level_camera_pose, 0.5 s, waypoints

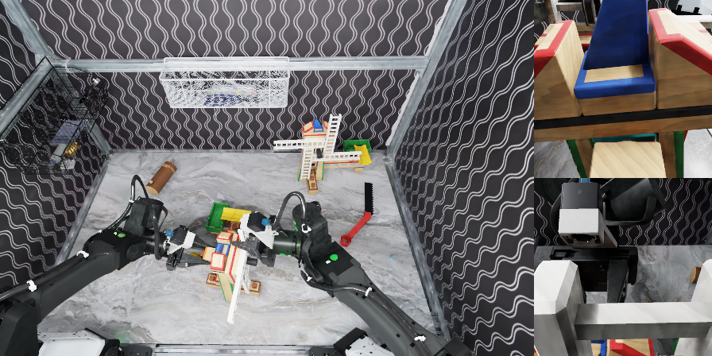R -74 637 323, -95 21 21, 20 -10 98, 30. L -155 712 312, 96 25 -16, -18 10 -98, 31. Camera 914, -1 79 62, 100 1 0
R482659331405521521520490598030 L461678328596525484482510402031

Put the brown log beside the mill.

R481658331404519522520489597047 L462678328595525483480510402048
